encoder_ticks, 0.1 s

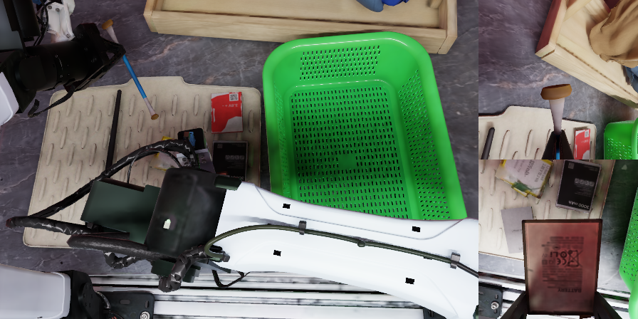R joints 78 117 108 -74 13 66, 125 100 132, 26 5 -97, 19 -98 0, 60. L joints 7 91 57 -17 29 -24, 408 275 122, 62 -41 -67, 14 -79 60, 5. Camera 7 11 705, 34 9 -94, 3 -100 -8
2934,3384,3275,1209,2193,2802,60,2129,3079,2692,1859,2375,1771,5

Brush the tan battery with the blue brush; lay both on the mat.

2936,3407,3143,1342,2200,2840,49,2159,3103,2799,1596,2220,1946,0
